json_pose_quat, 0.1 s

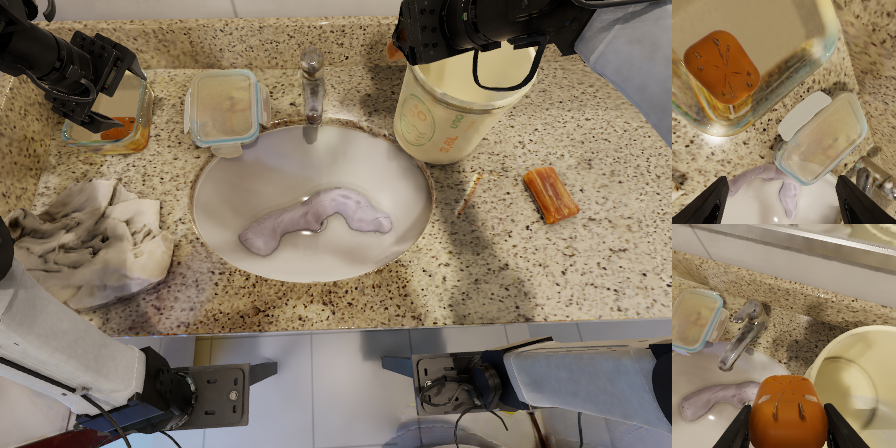R 426 -125 253, 64 27 -72, 35 -94 -4, 51. L 443 307 131, 35 -14 -93, 77 -52 37, 80. Camera 54 3 564, 35 -4 -94, -5 -100 2
{"right": {"position": [0.426, -0.125, 0.253], "rotation": [0.085, -0.914, -0.155, -0.365], "gripper": 0.051}, "left": {"position": [0.443, 0.307, 0.131], "rotation": [0.147, 0.862, 0.469, 0.124], "gripper": 0.080}}

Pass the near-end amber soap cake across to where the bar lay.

{"right": {"position": [0.427, -0.171, 0.258], "rotation": [0.043, -0.941, -0.088, -0.323], "gripper": 0.039}, "left": {"position": [0.450, 0.339, 0.122], "rotation": [0.077, 0.807, 0.574, 0.118], "gripper": 0.081}}
